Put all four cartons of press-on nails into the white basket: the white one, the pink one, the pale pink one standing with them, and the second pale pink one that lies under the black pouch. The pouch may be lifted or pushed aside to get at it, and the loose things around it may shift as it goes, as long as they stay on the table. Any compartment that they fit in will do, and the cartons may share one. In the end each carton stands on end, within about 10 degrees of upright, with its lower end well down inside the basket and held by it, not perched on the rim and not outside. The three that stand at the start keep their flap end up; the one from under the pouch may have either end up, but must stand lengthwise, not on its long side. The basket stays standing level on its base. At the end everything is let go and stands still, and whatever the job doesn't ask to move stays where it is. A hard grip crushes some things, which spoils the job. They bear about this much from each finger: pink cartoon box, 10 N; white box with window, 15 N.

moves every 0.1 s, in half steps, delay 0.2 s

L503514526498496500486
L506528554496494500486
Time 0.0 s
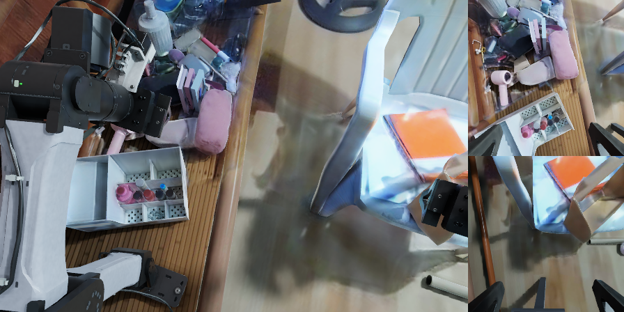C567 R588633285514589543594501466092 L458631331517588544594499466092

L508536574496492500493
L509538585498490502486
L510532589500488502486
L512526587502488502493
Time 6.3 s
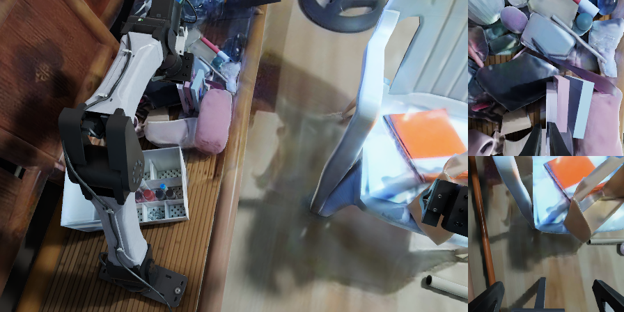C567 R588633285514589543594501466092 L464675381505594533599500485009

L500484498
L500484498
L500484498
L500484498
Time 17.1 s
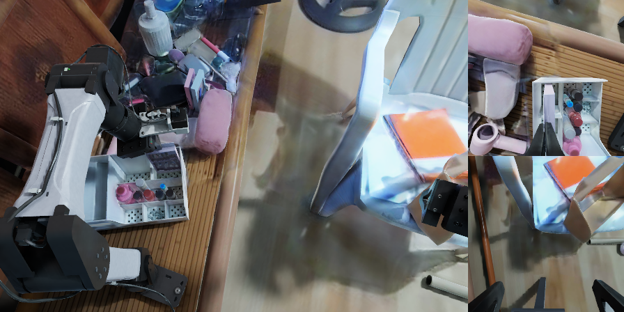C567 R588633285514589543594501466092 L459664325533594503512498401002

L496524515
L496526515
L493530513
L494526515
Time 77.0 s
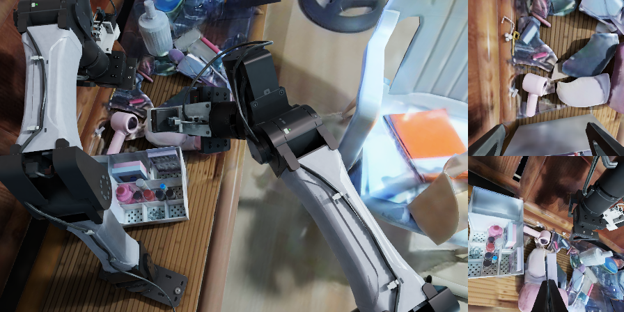C567 R472628320421554529499452588002 L432654361500597525600502491086

R465518456464484504500 L503502532507506493500
R469522457468486503500 L503502530508506495500
R474522461470486503500 L503504530508506495500
R468520465474486505500 L503504530508506495500
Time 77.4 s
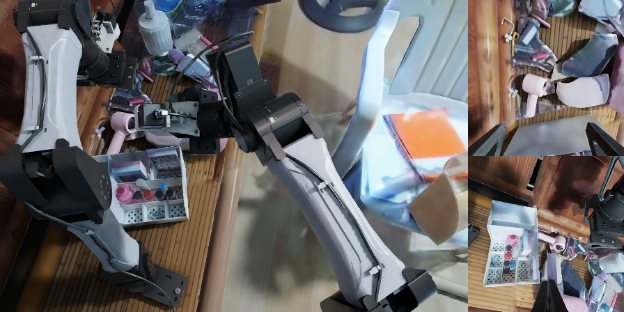C567 R467629317420557518496465594002 L432654361500597525600502491086

R468520469474486505500 L501504530508506495500
R470520467476486505500 L501504530508506495500
R468516469476486505500 L501504530508506495500
R470514469476486505500 L503504530508506495500
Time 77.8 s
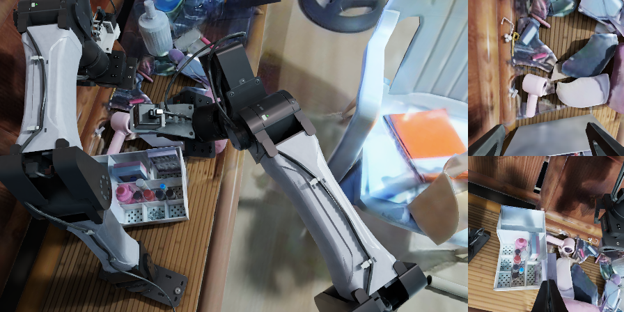C567 R465630316419557512494472596002 L432654361500597525600502491086

R475514471480486504500 L503504530508504495500
R481514472482488504500 L503502528506504495500
R485514473486490502500 L503502524506504495500
R487512475488490503500 L503502524506504495500
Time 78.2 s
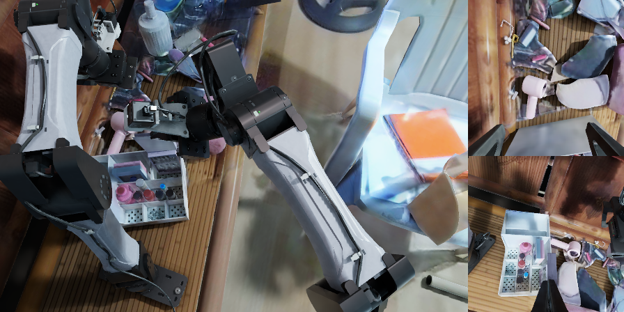C567 R463630315418557508493476597002 L433654362501597526599502490086

R487512477488490503500 L502502522506504495500
R487512477488490503500 L502502522506504495500
R487512477488490503500 L502502522506504495500
R487512477488490503500 L502502522506504495500
R488512479488490503500 L502502522504504496500
R488512481490492501500 L502502520504502496500
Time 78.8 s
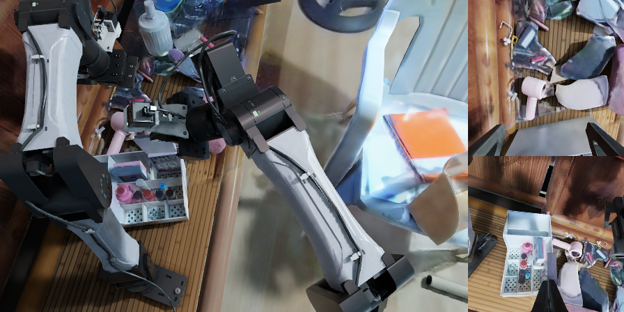C567 R462630314418557507492477597002 L433654362502597526599501489086

R491512487492494499500 L502502520504502498500
R495510490494496499500 L502502518504502496500
R495506492 L502502518504502496500
R497504494 L500502518504502496500
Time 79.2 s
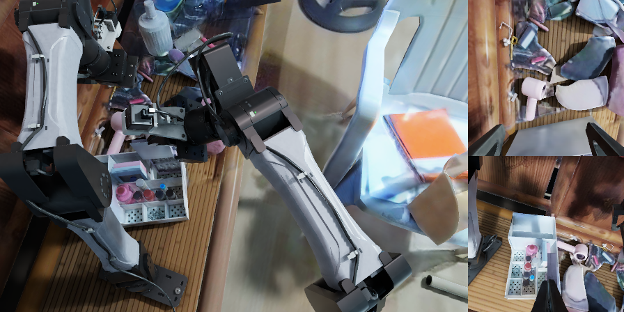C567 R461631313418557503490480598002 L433654363502596526599501489086

R495502494 L502502518504502496500
R495502494 L502502518504502496500
R495502494 L502502518504502496500
R495502494 L502502518504502496500
R495502494 L502502518504502496500
R495502494 L502500516
R498502496 L499500512
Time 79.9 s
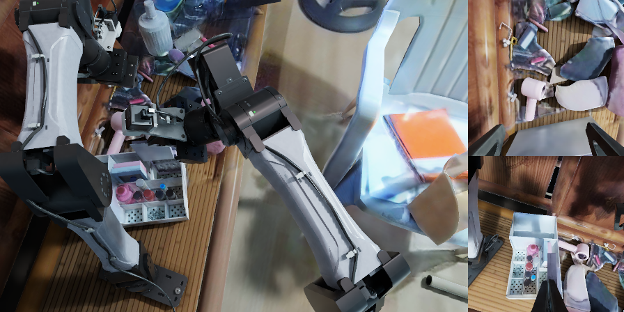C567 R461632312418557503490481598002 L433654363502596526599501489086

R498502496 L499498508
R498502496 L499498506
R498502496 L496498504
R498502496 L496498504
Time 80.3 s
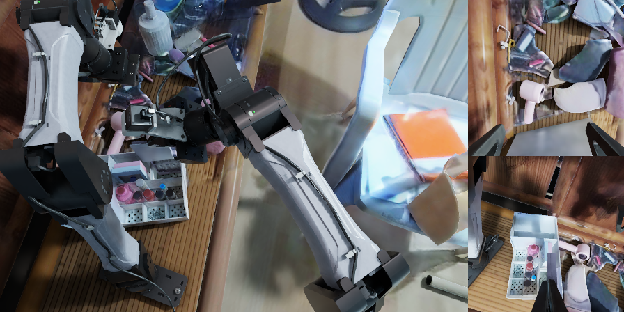C567 R461632312418557503490481598002 L434655364504596527599499488086

R498508498 L496498504
R498512500 L496498504
R498520502 L496498504
R498526504 L496498504
R498530504498500498500 L496498504
R497524508 L496498502
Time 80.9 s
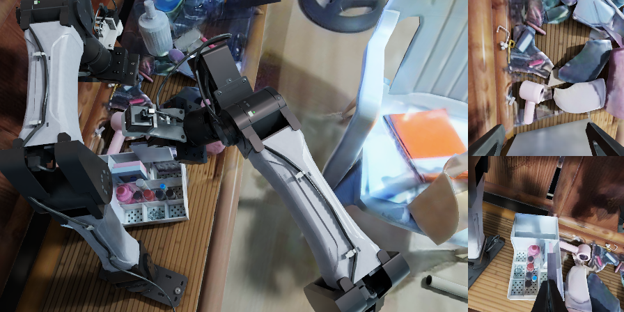C567 R461633312418557501489482598002 L434655364504596527599499488086

R497518510 L496498502
R497518512504500502500
R497514512
R497510512504500504500
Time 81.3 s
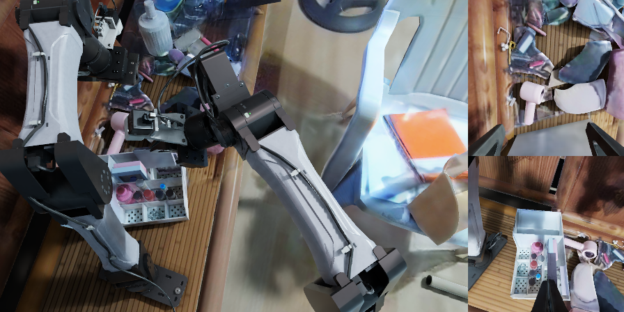C567 R461637312419559500489485598002 L433654365504596528599499488086

R498516514502500502500
R498522514
R498526514500500500500
R498530516
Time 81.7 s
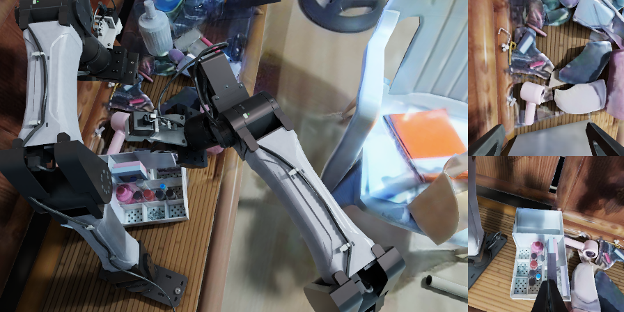C567 R461638312419559499489486598002 L433654365504596528599499488086

R498532516498500498500
R498532516
R498530516
R500522514500500500500
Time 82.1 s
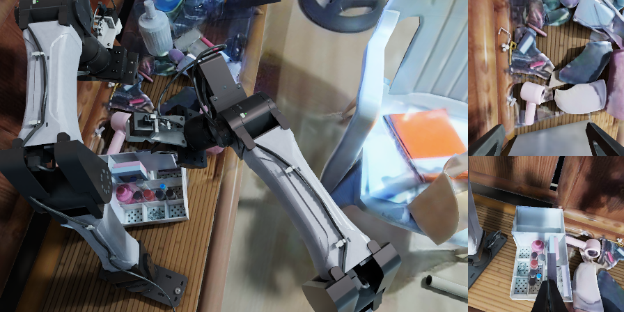C567 R461641312420559498489488599002 L433654365504596528599499488086

R500522514
R500526516500500500500
R502530516
R502530516498500498500
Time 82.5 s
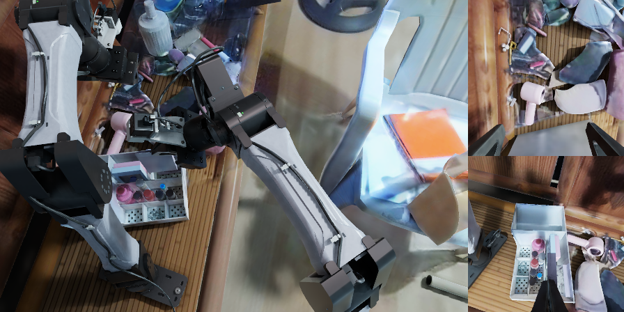C567 R460643313420560497489489599002 L433654365504596528599499488086

R502530516
R500530516
R502526514500500500500
R501524512500498500500
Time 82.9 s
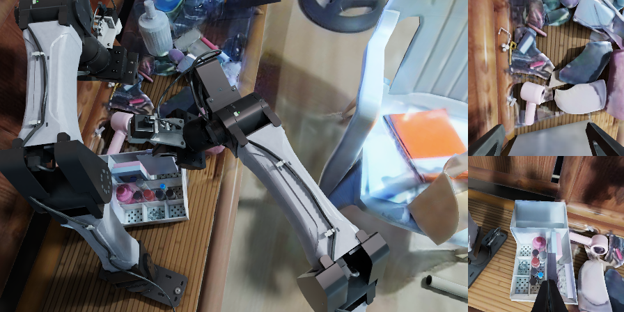C567 R460646314421561496488492599002 L433654365504596528599499488086

R501524512
R502528514500500498500
R502528514
R501526512500500498500
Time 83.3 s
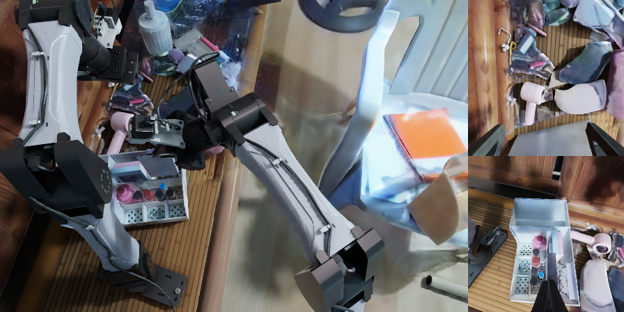C567 R460649314421562495488494599002 L433654365504596528599499488086

R502530514
R502534514498500498500
R502532514
R499532512500500498500
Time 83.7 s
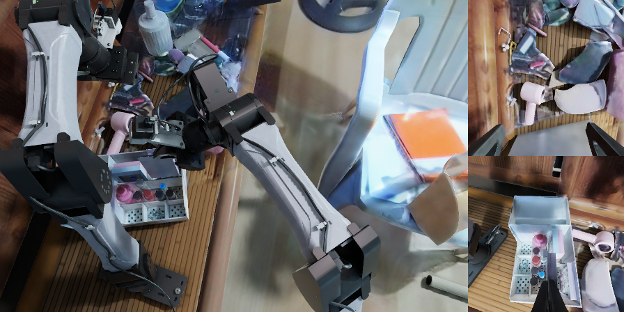C567 R459651314422562493488496599002 L433654365504596528599499488086

R499530512500500498500
R497532512498500498500
R498534514
R495532513500500498500
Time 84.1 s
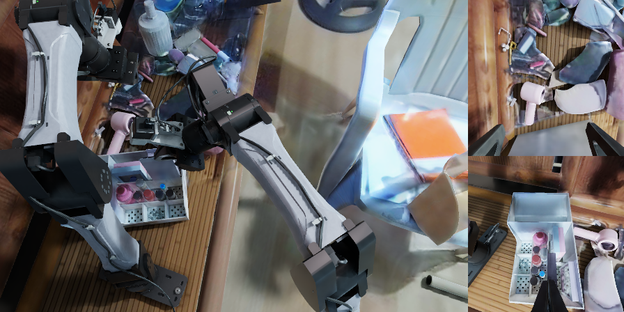C567 R459653315423563492488497599002 L433654365504596528599499488086

R497532512
R498536514500500498500
R498542514
R498548514
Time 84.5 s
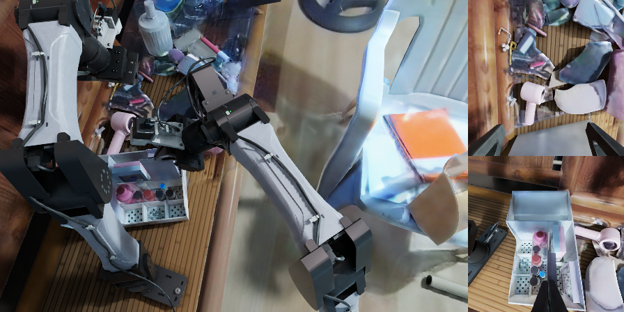C567 R459655315423563492488498599002 L433654365504596528599499488086

R500500500500500500500
R500500500
hold
hold
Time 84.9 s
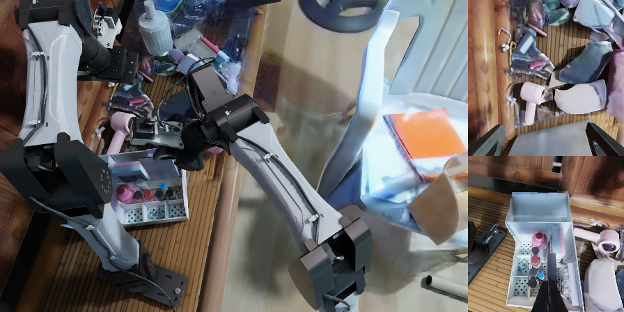C567 R458654315422562492488497599002 L433654365504596528599499488086

R503500506
R503500512
R503500512
R505504513498502496500
R510504515497504494500
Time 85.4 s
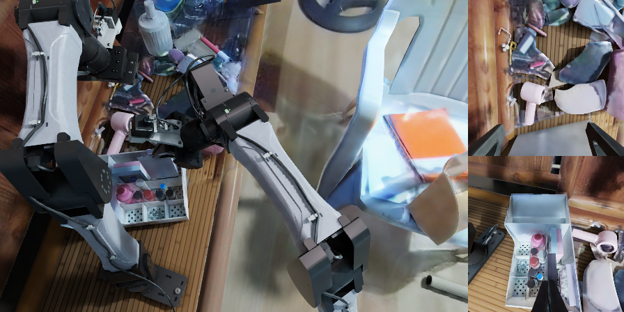C567 R458653316422562492488497599002 L433654365504596528599499488086

R510504515497504494500
R511506511497504494500
R511510507497502494500
R511512507497502494500
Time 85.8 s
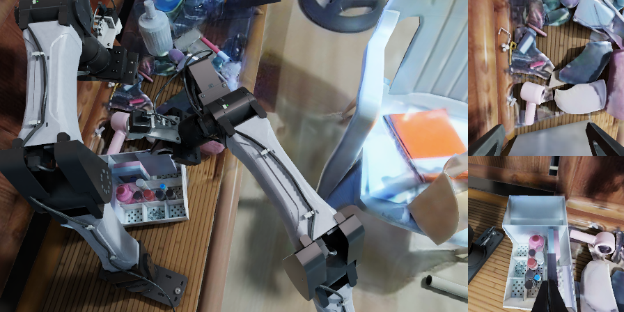C567 R457652317422562492488497599002 L433654365504596528599499488086

R511512507
R511510507
R511510507
R511508507
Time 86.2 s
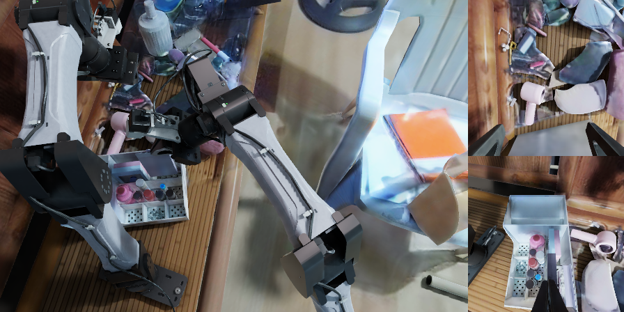C567 R457653317422562491488499599002 L433654365504596528599499488086

R509508507
R509508507
R509508507
R509508509
R509508509
R509508509
R509510507
R509510507
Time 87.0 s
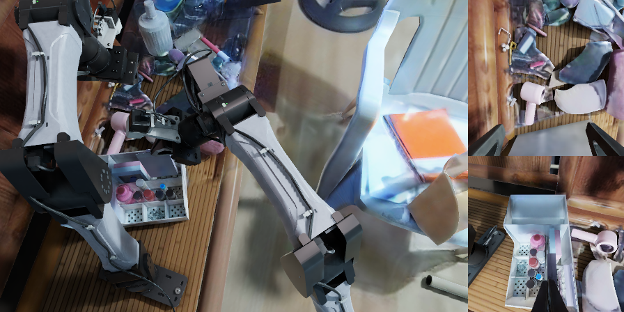C567 R457653317423563491488499599002 L433654365504596528599499488086

R509510507
R509508507
R509510507
R509508507
R509508507
R509508507
R509508507
R509508507
R509508507
R509508507
R509508511502504498500
R512508515
R512510517
R510514519
R506520517
R504522516
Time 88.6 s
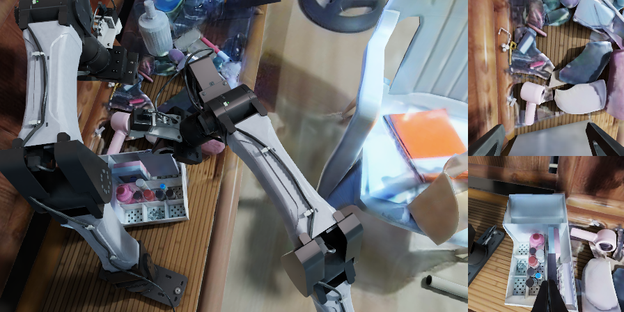C567 R458653318423563491488499599002 L433654365504596528599499488086

R502520516
R502522516502502498500
R500528516
R500530516
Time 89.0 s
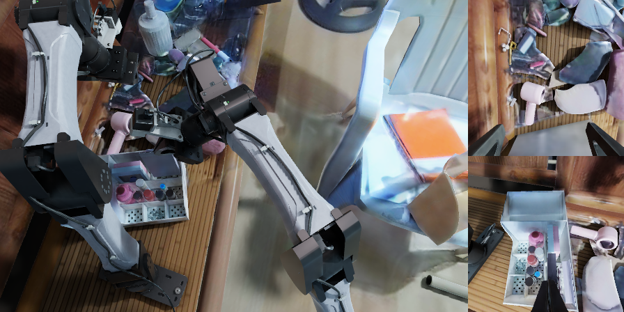C567 R458655318423563491489501599002 L433654365504596528599499488086

R500528516502502498500
R500528514
R501532512504500500500
R501532508506500501500
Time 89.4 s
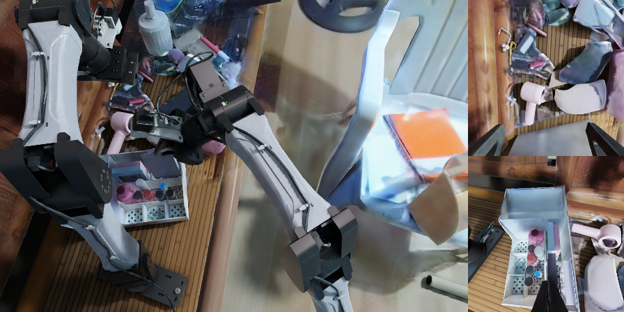C567 R458657319424564490489502599002 L433654365504596528599499488086

R501530506508500503500
R501514508511498505500
R501494506513498507500
R501484506515498506500
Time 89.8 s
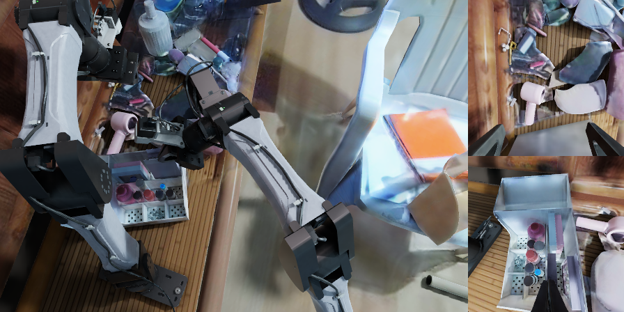C567 R458665319425565488489505599002 L433654365504596528599499488086

R500490504513498507500
R500488504515498508500
R500480504515498508500
R500478504515500508500
